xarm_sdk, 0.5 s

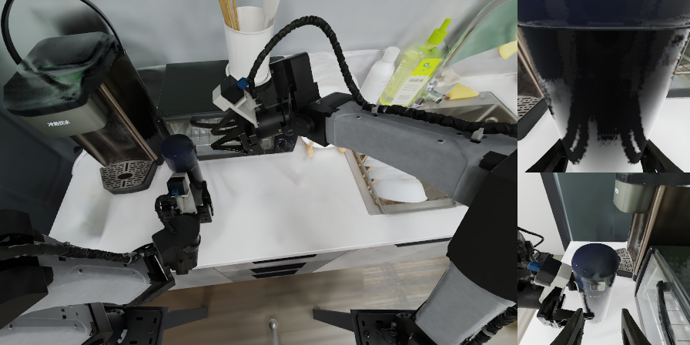R 341 87 227, -14 95 -28, 99 14 0, 36. L 299 171 92, 98 13 -17, 12 -99 -5, 64. Camera 54 -5 563, 52 1 -85, 1 -100 -1
right.set_servo_cartesian([341.4, 87.2, 227.2, 179.1, -74.0, 99.0])
right.set_gripper_position(329)
left.set_servo_cartesian([298.8, 171.1, 92.4, -162.6, -79.5, -10.3])
left.set_gripper_position(582)

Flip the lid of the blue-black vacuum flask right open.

right.set_gripper_position(324)
left.set_servo_cartesian([303.2, 170.8, 113.7, -184.2, -83.0, 12.8])
left.set_gripper_position(451)
